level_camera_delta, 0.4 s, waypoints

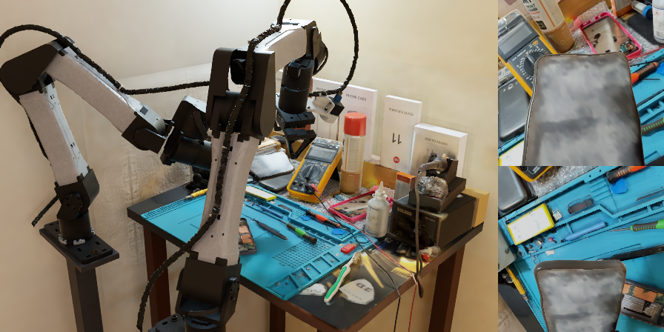R 79 382 1088, -9 94 33, 31 34 -89, 93. L -1 444 1084, 79 42 44, 31 34 -89, 70. Camera 592, 0 38 93, 100 0 0

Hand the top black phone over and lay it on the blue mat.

R483553516501499500500 L500501500500500501488
